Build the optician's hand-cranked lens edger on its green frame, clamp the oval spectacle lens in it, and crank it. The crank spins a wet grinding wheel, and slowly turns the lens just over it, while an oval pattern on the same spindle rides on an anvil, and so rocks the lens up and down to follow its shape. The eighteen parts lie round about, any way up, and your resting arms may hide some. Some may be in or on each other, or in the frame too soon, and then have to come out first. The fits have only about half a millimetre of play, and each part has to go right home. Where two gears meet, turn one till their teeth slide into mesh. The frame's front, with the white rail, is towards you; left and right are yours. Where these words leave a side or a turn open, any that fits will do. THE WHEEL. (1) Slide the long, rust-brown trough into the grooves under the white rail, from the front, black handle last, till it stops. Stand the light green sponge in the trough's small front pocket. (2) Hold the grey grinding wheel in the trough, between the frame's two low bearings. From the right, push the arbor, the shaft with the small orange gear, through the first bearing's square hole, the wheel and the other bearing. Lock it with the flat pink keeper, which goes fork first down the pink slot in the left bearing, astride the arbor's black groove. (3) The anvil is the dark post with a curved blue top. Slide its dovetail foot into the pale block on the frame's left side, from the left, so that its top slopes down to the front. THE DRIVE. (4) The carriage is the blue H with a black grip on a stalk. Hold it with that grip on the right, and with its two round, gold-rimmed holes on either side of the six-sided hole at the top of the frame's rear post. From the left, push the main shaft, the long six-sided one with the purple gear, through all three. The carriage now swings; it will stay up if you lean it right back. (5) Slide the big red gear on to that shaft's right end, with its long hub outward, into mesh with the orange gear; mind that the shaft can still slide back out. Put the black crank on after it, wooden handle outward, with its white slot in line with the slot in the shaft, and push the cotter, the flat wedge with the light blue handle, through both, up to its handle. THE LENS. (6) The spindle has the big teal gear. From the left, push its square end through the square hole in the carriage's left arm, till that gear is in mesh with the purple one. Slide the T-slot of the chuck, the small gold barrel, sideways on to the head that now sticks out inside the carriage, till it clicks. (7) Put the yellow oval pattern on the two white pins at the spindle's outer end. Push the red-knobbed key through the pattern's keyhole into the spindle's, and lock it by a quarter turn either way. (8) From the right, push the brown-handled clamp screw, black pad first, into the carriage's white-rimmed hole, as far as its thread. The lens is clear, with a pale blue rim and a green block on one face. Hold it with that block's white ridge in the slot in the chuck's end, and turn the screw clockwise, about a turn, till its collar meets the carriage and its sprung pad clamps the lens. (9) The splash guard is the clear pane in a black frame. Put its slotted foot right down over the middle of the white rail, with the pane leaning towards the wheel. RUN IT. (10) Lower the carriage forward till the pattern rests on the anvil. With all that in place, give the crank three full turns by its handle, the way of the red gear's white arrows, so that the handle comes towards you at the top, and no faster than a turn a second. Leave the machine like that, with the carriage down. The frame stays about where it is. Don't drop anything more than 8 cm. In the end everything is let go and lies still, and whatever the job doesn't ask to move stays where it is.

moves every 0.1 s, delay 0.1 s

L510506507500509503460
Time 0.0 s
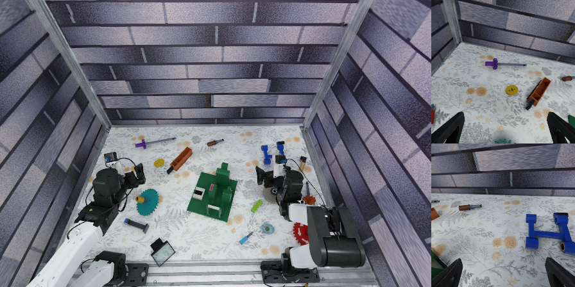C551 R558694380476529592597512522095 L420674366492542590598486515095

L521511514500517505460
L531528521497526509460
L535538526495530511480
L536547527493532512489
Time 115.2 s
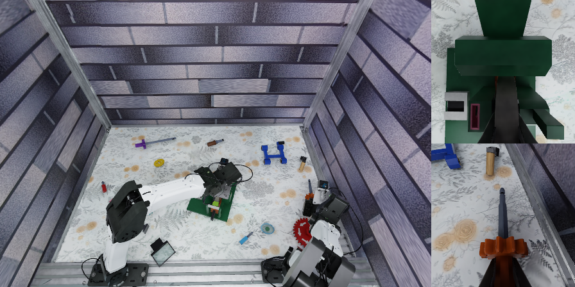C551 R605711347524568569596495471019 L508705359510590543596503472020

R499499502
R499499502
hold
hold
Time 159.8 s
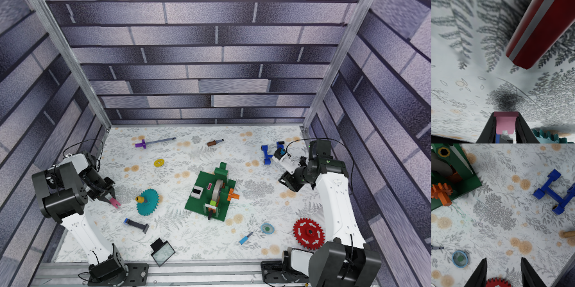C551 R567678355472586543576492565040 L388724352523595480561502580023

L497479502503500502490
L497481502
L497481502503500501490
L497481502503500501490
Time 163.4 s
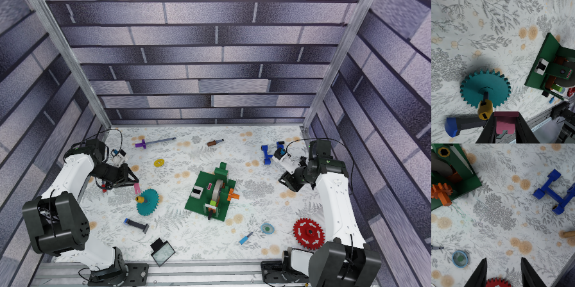C551 R567678355472586543576492565040 L428692358555582515583444501023

L570481509543539480490
L570480509544539480490
L570479507544539479490
L570478505544539478490
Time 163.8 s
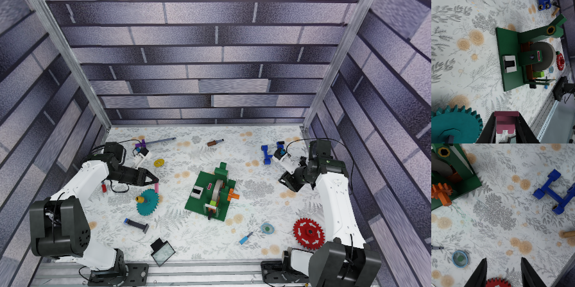C551 R567678355472586543576492565040 L450690359574565514563439452023

L569480503543539478490
L567485501541539478490
L565490499538539478490
L563491497537538478490
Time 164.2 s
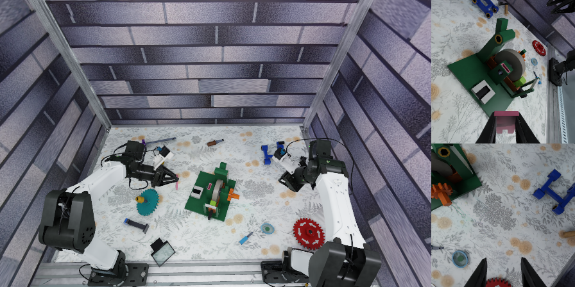C551 R567678355472586543576492565040 L471688358588548501526454415023

L558488500536535479490
L554486501535532479490
L545487501530527481490
L539490498525524483490
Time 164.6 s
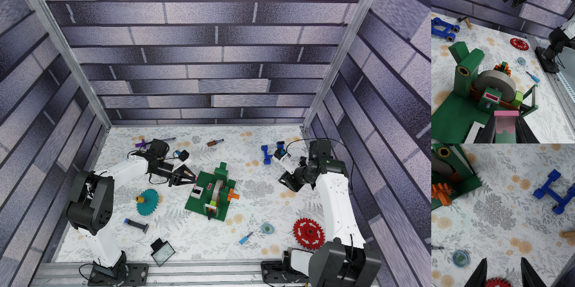C551 R567678355472586543576492565040 L489689359592536483490479403023

L530493498518519486490
L524494498512515489490
L516497498509510491490
L511499498507507492490
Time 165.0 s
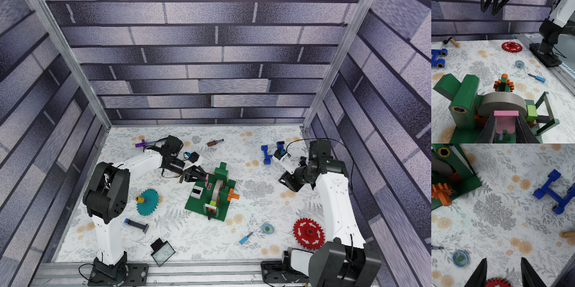C551 R567678355472586543576492565040 L497689360591533474474495404023

L507503496504505494490
L505506496502504495490
L504503497501503495490
L503499497501503495490
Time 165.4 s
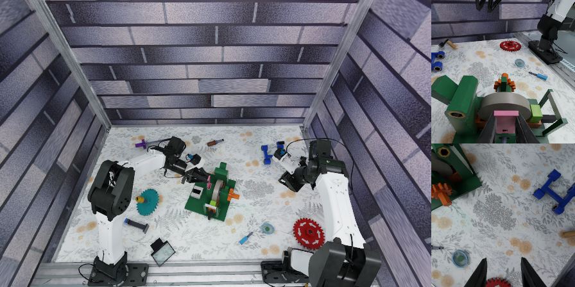C551 R567678355472586543576492565040 L498692360590532472472497404023

L503496496501502495490
L503495496501502495490
L503495496500502495490
L502496495500502496490
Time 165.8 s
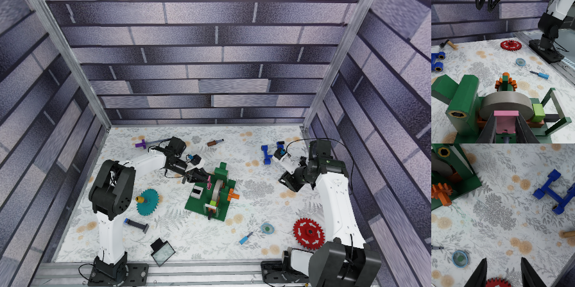C551 R567678355472586543576492565040 L498692360591532473471499404023

L502497495499502497490
L501498495
L501499497
hold
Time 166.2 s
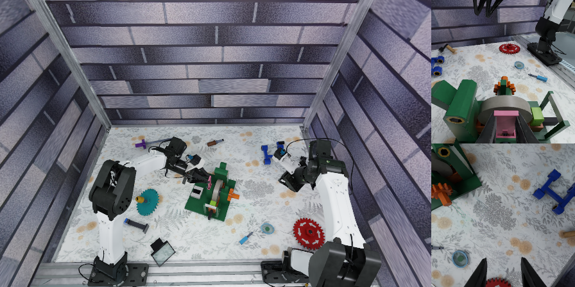C551 R567678355472586543576492565040 L499691359591529471470499405023

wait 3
L499503501
L499506501
L499507501
L499507502
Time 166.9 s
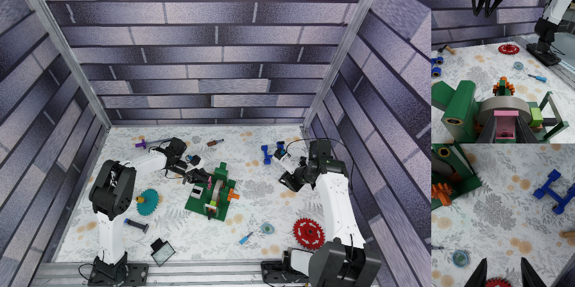C551 R567678355472586543576492565040 L499692359591529471469500405023

L499506502
L499505502
L499504502
L499504502
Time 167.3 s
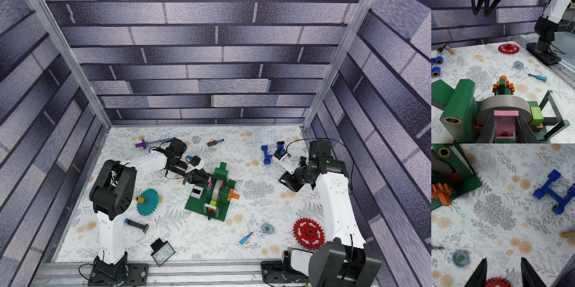C551 R567678355472586543576492565040 L499692359591529471469500405023

L499503502
L499502502
hold
hold
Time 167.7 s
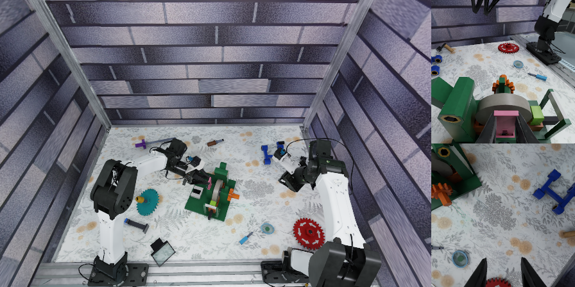C551 R567678355472586543576492565040 L499693359591529470469499405023

hold
L499500501501500501490
L498500502
L499500502
L500499502
L500498503
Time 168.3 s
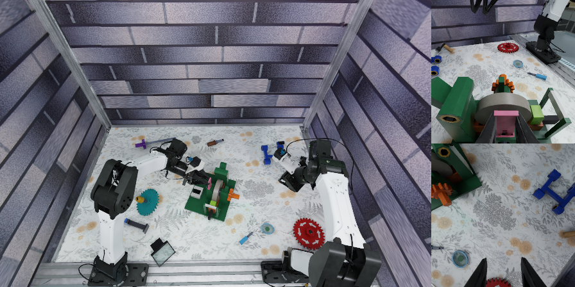C551 R567678355472586543576492565040 L499694359591529470469500405023

L500498503
L500498503
L500499502
hold
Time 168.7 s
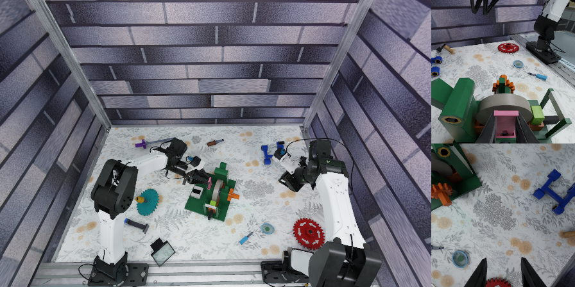C551 R567678355472586543576492565040 L499693359591529470468500405023

hold
hold
L498501502
L498500502500498500490
L498500502
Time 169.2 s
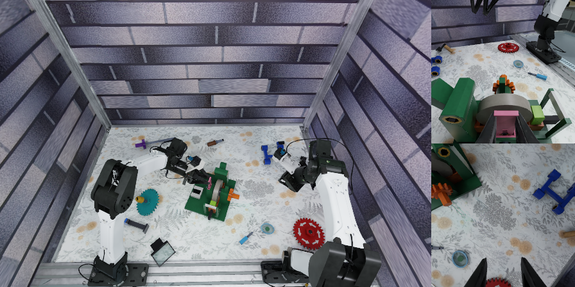C551 R567678355472586543576492565040 L499693359591529470469500405023

L498501501
L497501499
L497501498
L497501498
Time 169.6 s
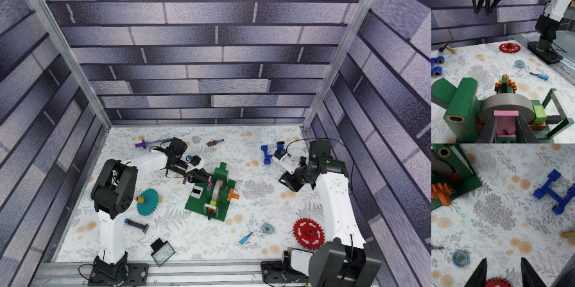C551 R567678355472586543576492565040 L499693360591529471469500405023

L498500498
L499498499
L499498499
L499498499
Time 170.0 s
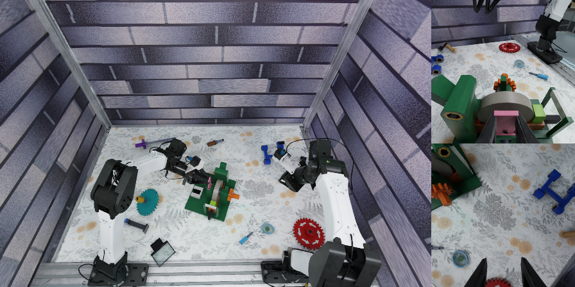C551 R567678355472586543576492565040 L499694360591529471470500405023

L499498499
L499498499
L499498500
hold
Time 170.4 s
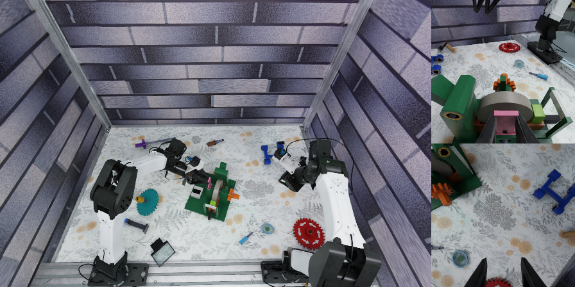C551 R567678355472586543576492565040 L498694359591529471470500405023

hold
hold
hold
hold
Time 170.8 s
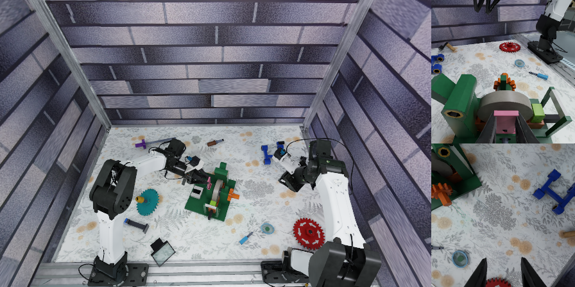C551 R567678355472586543576492565040 L498693360591529472471499404023

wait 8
L502499499
L504498499
L503498499
L502499499
hold
hold
hold
hold
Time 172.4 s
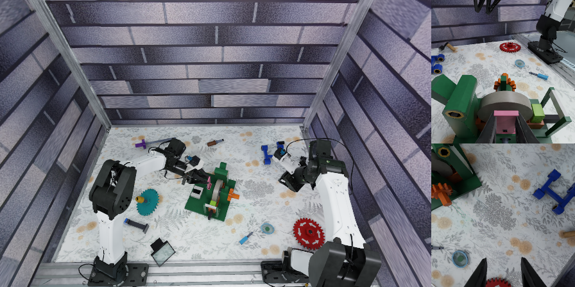C551 R567678355472586543576492565040 L498693360591529472471500404023

hold
hold
L501502498499501500490
L502503497
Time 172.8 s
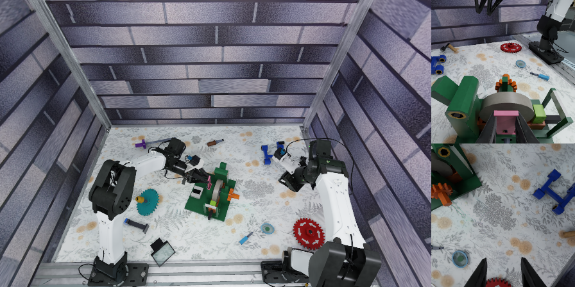C551 R567678355472586543576492565040 L498693360592529472471500404023

L502504497
L502504497
L501505498
L501505498
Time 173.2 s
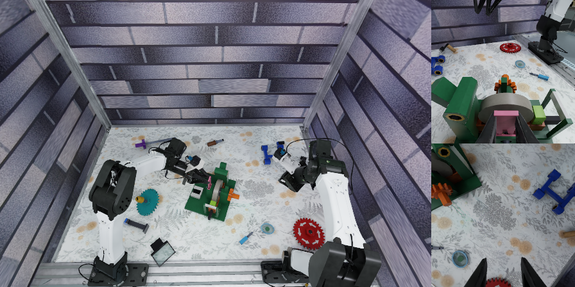C551 R567678355472586543576492565040 L499693360591529472471500404023

L501505499
L500505499
L500505499
L500505499
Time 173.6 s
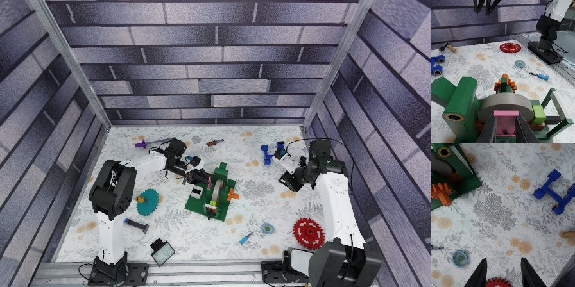C551 R567678355472586543576492565040 L499693360591529472471500404023

L500505499
L500506499
L500506499
L500506499
L500505500
L501505500
L501507500
L500508500
L500506500
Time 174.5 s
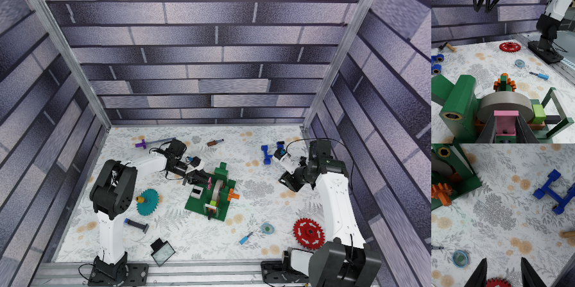C551 R567678355472586543576492565040 L499695359591529472470499404023

L500503500
hold
hold
L500504501501501500490
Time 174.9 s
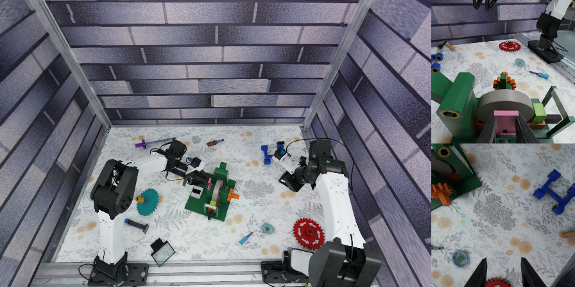C551 R567678355472586543576492565040 L499695359591529472470499404023

L500506501
L500508501
L500507502
L500506502
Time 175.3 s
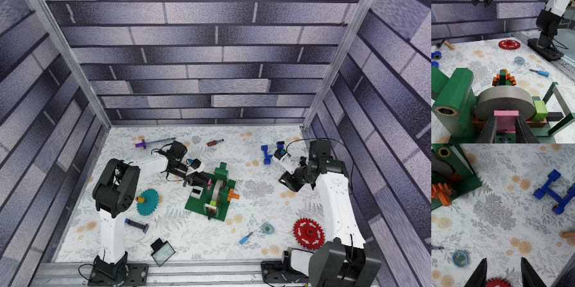C551 R567678355472586543576492565040 L499698359591529471470499405023

L500507501
L500508501
L500508501
L499508501
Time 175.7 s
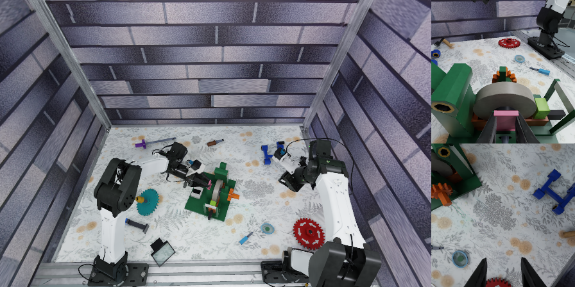C551 R567678355472586543576492565040 L499700359591529471469500405023

L499509501
L499510501500499501490
L498511501500499503490
L498510501500499503490
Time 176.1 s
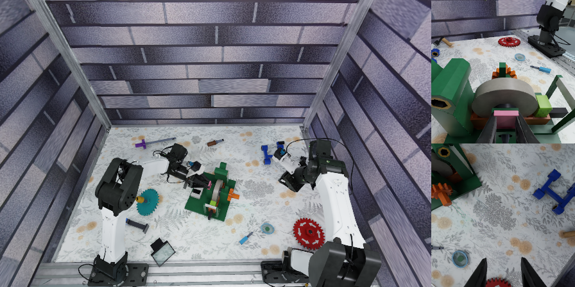C551 R567678355472586543576492565040 L499702359591529471469500405023

L498512501499498504490
L498514501499498505490
L498514501499498505490
L498514501499498505490
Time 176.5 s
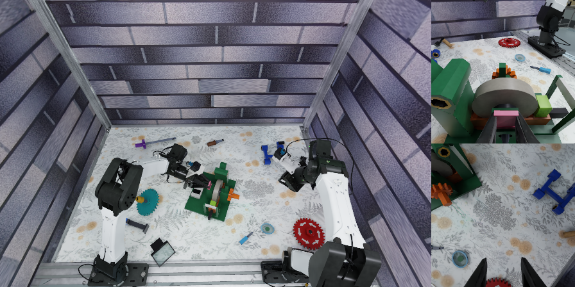C551 R567678355472586543576492565040 L499702359591528471469501405023

L498514501499498505490
L498514501499499506490
L498514501499499506490
L498514501499498506490
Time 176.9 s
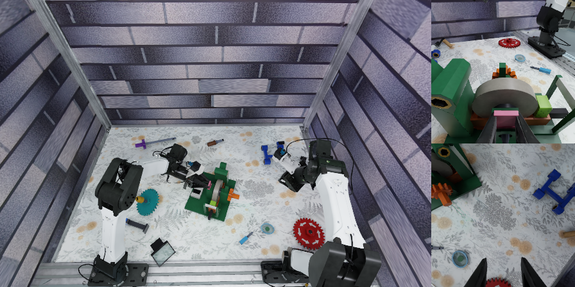C551 R567678355472586543576492565040 L498702359591528471469501405023

L498513501500498506490
L499512501499499505490
L499508500499499503490
L499503500499500501490
L500501500500500500490
L500500501
L500500501501500500522
L499501501500500500522
L499501501500500500519
L500497500
L500493500
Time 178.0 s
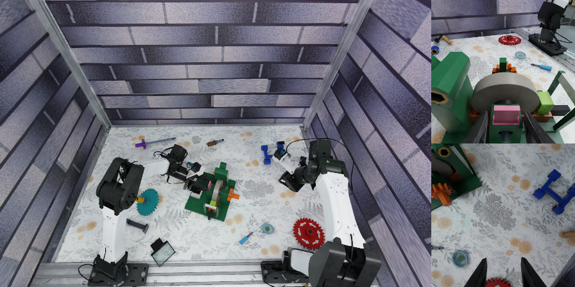C551 R567678355472586543576492565040 L498704359591530471470500405043

L500492500
L500492500
L500492500
L500492500
L501492500
L493491499500501499500
L485490498499501499500
L482489500
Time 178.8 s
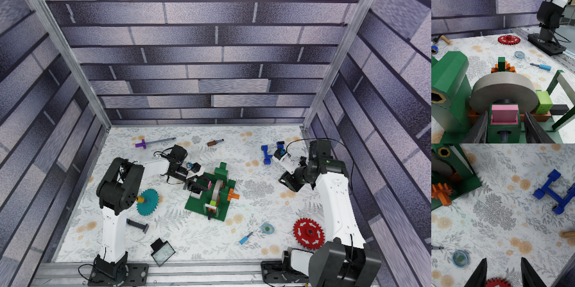C551 R567678355472586543576492565040 L498703359591530470468500405043

L479488503
L480490507498499500500
L482492510497498500500
L480499508485489505500
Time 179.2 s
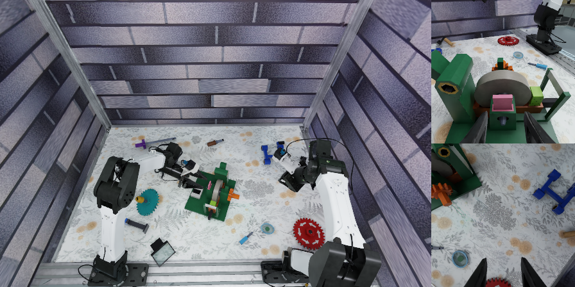C551 R567678355472586543576492565040 L492699361591530471469502405043

L476505506474481511500
L467508493460472517500
L461502487454466520500
L458499484454463522500
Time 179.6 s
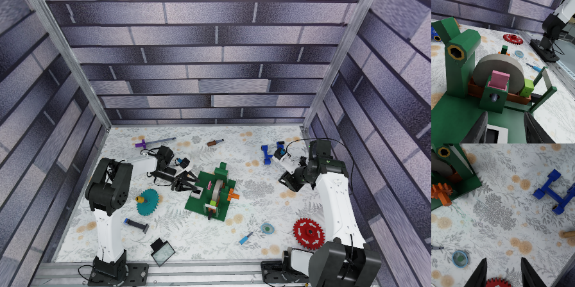C551 R567678355472586543576492565040 L482702357592533480492466406043

L457502485454462523500
L456507483453462525500
L455511479451462526500
L453513475449461526500
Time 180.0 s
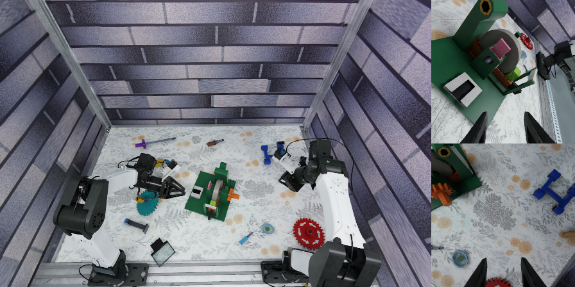C551 R567678355472586543576492565040 L469701350589546495532432434043

L452513471448461526500
L452513468448461526500
L451513466448462526500
L451512464448462526500
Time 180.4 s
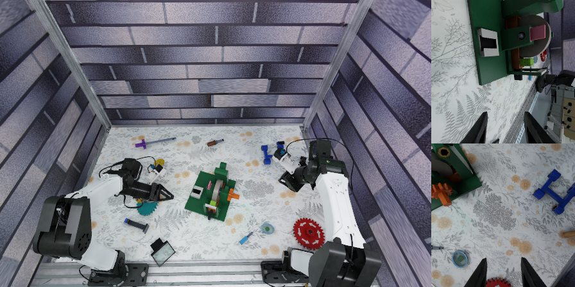C551 R567678355472586543576492565040 L456702344578563500562423486043

L451511462447463526500
L451509464449463526500
L452505469451463527500
L453507475456463526500
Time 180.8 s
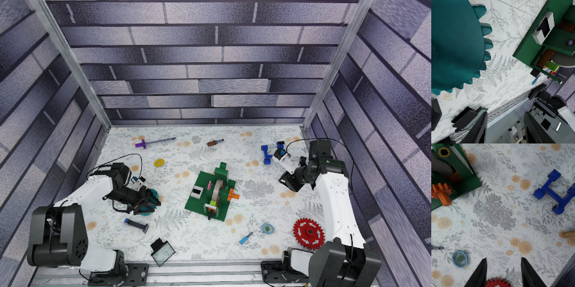C551 R567678355472586543576492565040 L442705335565576491571445544043

L454511479460463525500
L457521480466463522500
L460528482471463520500
L467529481476467517500
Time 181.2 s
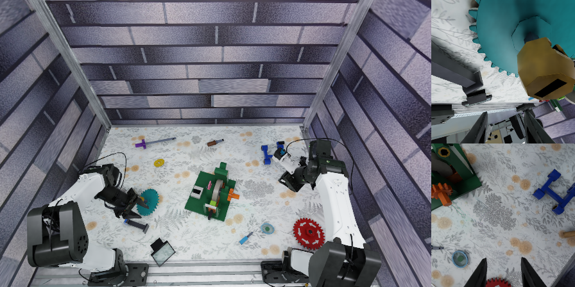C551 R567678355472586543576492565040 L430708331555583488555476580043

L472530481478472515500
L479524485483480511500
L483519487487485509500
L488513489490491507500
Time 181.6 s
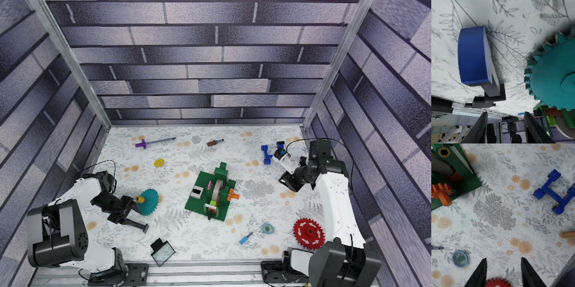C551 R567678355472586543576492565040 L425715327551585486536493593043

L491509490492494506500
L492507492494497505500
L493506492494498504500
L493506492494498504500
